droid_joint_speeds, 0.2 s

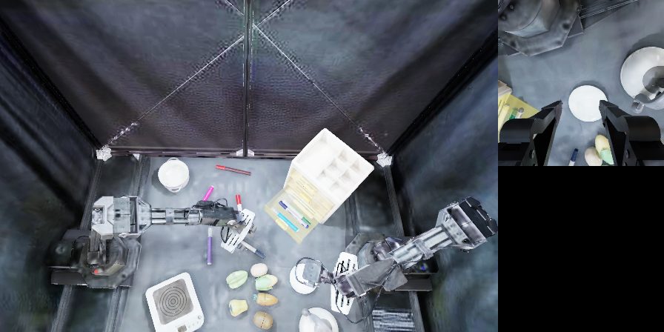R joints 26 -23 32 -3 89 43, -82 -284 193, 11 -10 -99, -96 26 -13, 41. L joints 13 25 7 -14 46 -128, 61 -15 43, -13 -25 -96, -86 52 -2, 41. Camera -171 4 1134, 44 -2 -90, 2 -100 3

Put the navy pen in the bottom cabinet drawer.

[0.00, 0.00, 0.00, 0.00, 0.00, 0.00, 0.32, -0.02, 0.10, 0.00, -0.02, -0.10, 0.02, 0.33]
